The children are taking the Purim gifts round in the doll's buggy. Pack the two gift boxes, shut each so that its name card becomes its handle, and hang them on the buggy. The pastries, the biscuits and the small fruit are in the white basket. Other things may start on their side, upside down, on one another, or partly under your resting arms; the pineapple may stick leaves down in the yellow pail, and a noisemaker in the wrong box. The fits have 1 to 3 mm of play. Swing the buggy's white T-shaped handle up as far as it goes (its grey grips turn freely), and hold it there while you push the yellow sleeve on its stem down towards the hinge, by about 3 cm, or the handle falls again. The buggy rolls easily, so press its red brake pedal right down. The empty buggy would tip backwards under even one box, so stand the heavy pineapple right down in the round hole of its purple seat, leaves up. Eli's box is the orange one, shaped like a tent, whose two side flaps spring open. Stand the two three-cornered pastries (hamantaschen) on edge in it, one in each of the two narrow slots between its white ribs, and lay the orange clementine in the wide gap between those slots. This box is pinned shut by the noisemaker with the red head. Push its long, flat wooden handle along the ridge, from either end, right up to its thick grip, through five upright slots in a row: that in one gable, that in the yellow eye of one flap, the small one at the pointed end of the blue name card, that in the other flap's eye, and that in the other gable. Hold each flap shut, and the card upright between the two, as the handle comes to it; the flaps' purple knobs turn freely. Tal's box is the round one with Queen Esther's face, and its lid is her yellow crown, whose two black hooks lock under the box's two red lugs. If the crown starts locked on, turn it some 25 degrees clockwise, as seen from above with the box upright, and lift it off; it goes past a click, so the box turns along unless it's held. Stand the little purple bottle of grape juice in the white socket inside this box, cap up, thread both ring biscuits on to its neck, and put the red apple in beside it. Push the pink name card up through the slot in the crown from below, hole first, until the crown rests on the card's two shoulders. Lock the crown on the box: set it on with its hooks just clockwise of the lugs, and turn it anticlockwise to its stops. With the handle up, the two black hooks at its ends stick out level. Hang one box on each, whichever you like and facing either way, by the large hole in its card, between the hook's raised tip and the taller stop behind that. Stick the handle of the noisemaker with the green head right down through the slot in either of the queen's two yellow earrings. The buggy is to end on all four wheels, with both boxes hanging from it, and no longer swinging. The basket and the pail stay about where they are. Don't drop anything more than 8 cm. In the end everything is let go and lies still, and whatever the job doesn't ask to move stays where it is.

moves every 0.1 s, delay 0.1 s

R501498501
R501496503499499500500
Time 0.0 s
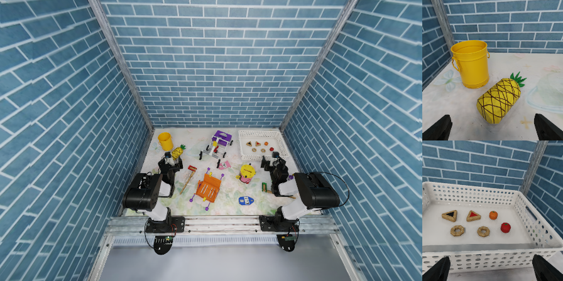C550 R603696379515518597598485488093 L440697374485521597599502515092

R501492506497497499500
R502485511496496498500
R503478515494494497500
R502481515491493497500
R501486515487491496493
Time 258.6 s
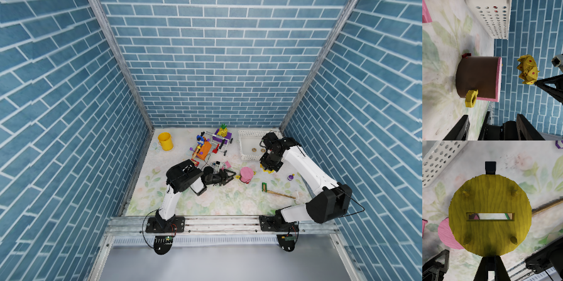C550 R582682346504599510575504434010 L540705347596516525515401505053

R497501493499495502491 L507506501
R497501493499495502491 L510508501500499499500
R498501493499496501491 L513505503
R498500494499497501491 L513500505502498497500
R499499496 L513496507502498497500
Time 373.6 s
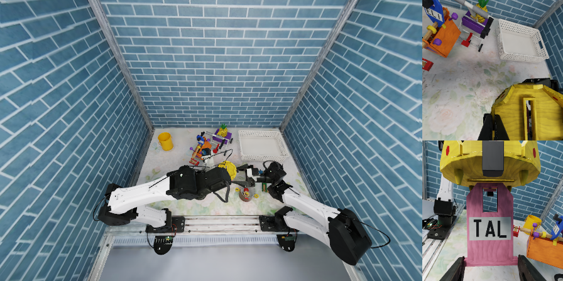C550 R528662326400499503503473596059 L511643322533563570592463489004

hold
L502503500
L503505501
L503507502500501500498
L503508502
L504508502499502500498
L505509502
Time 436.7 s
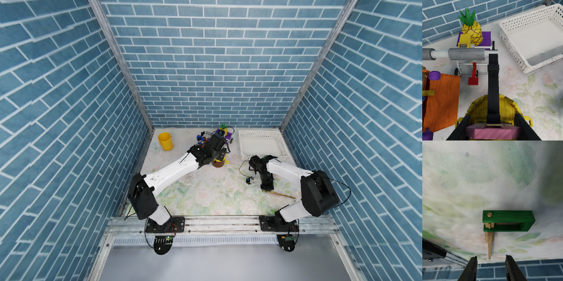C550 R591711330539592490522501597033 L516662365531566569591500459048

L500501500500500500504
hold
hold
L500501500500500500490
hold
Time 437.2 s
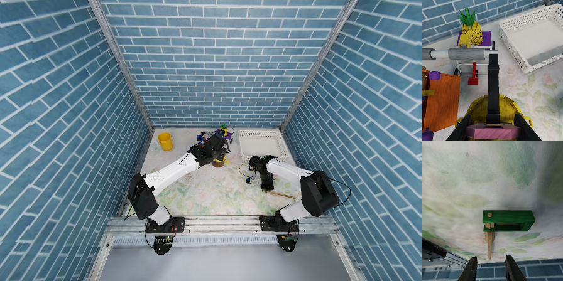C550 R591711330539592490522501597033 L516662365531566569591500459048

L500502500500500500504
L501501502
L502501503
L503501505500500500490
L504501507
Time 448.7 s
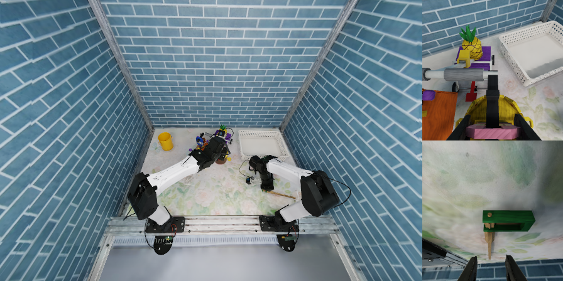C550 R591711330539592490522501597033 L518663370534556576592499460048

L502505502
L502501500500501500504
hold
hold
L500500500500500500490
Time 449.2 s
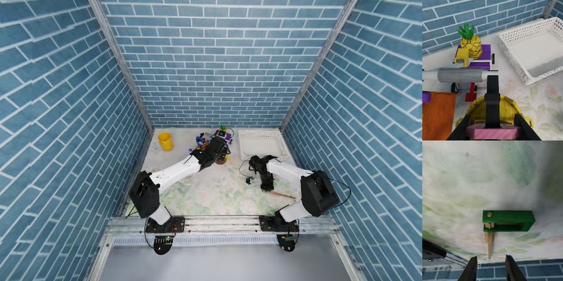C550 R591711330539592490522501597033 L519665371534557575591500459048

hold
L500500500500500500504
L500500500500500500519
L500500500500500500518
R505507498 L497495492500500500512
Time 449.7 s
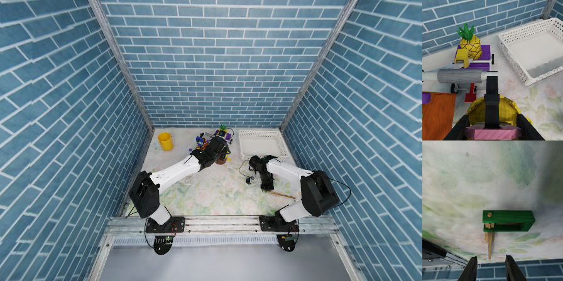C550 R591711330539592490522501597033 L519665371534556575591499459059

R510514497500501500500 L493492482
R513522495 L488485472
R514526497 L481479464
R509519502 L483487470498499502500
R506516505503499501500 L482493472496498504500
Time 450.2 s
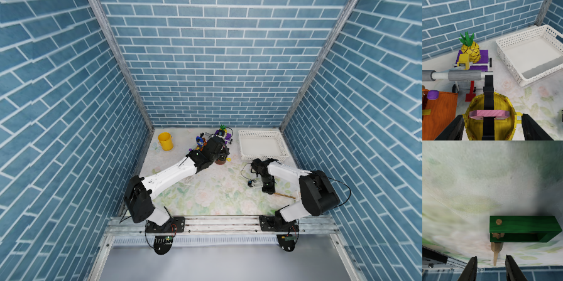C550 R595717326539591487525504597033 L518657365537553576590498457065

R504513506503498500500 L482501475495497505500
R506513504 L483502474495498505500
R506512502 L483496475496498503500
R506509503 L484496480497497503500
R505507503 L486498483497497503500
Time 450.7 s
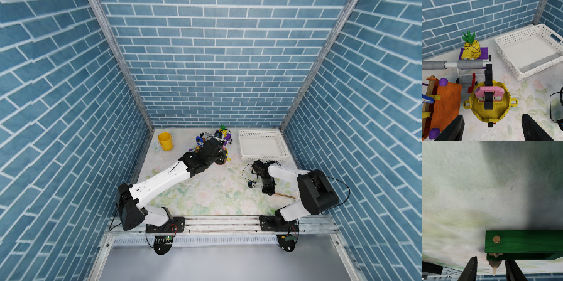C550 R596721327538592488525502597033 L514653358537554576590499457065

R504505503 L489500485497497503500
R504504502 L489498486497498502500
R505503501 L489495487498498501500
R505503501 L489493487
R504502500 L490492487
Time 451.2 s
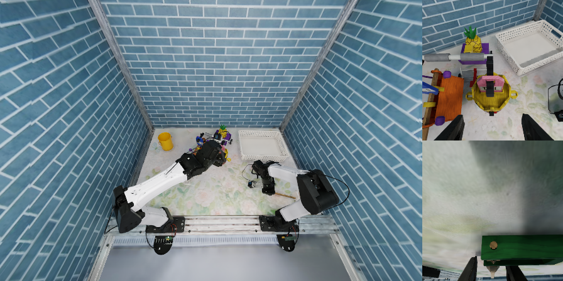C550 R596721327538592489524501597033 L512652354536556575590499457065

R502501501 L491494489
L492495492499497501500
L493496493499497501500
L494497494
L494497495
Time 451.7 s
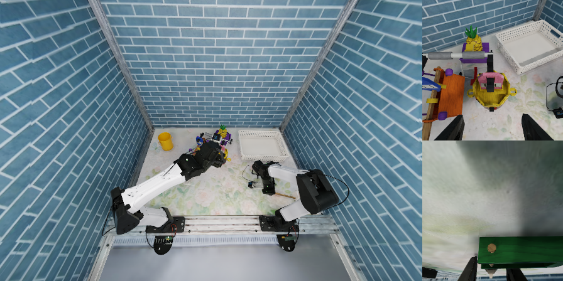C550 R597722328539591490523501597033 L511651352536556575590499457065

L494497495
L495497496
L496498497
L497499498
hold
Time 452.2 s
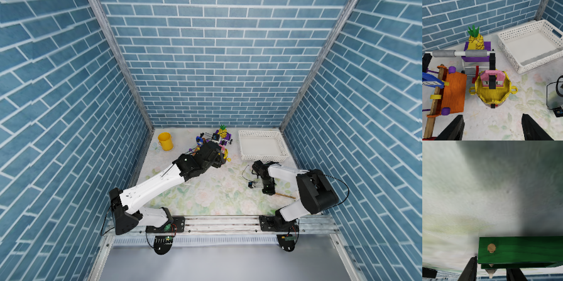C550 R597722328539591490523501597033 L510650351534557575591500459065

hold
hold
hold
R500500499499500500473
R500500500500501500473
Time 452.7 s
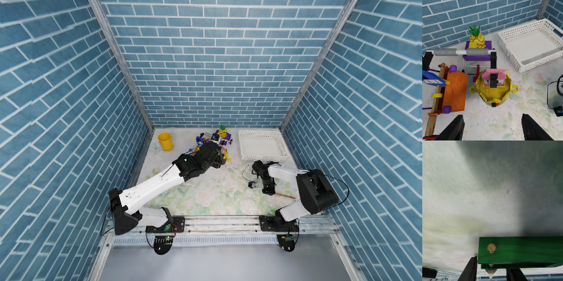C550 R597722328539591490523501597027 L510651351533557575591500460065

R500500500500501500487
R500500500500501500493
R500500500500500500493
R500500500500500500493
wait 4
R500489500
R500479500
R496461502501501503490
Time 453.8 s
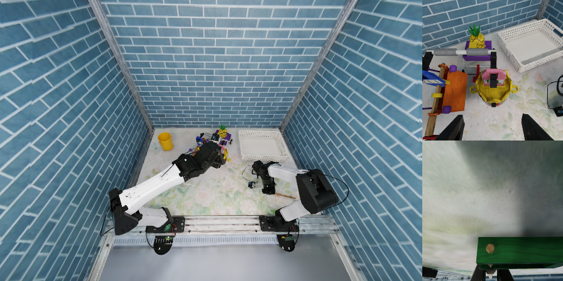C550 R597721327539591489523502597015 L510651351533557575591500460065

R493446504502501505490
R484443506504501511490
R477447505503501515490
R471455504503501519490
R466459506503501522490
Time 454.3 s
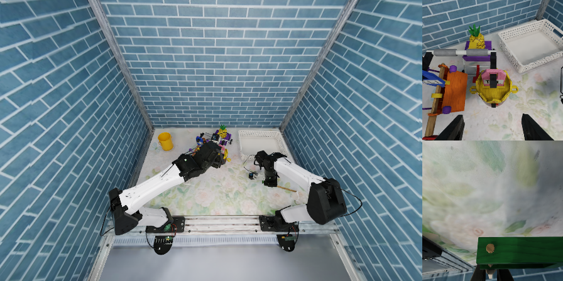C550 R592703334530595497525496597014 L510650351533557575591500460065

R463461509505501524490
R461461511506501525490
R460461512507501526490
R460460513508501526490
R459459514508501526490
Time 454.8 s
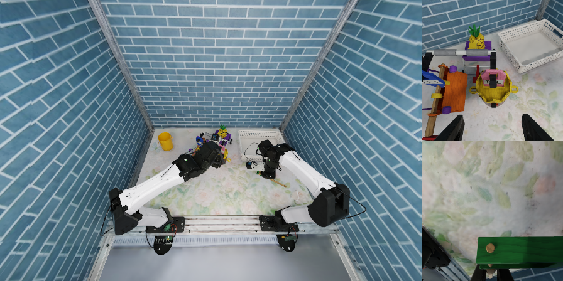C550 R579689339504600503528496596014 L510650351534557575591500460065

R458458515509501527490
R457457516509501527490
R456458516509501528490
R455457517510502528490
R454456519510502528490
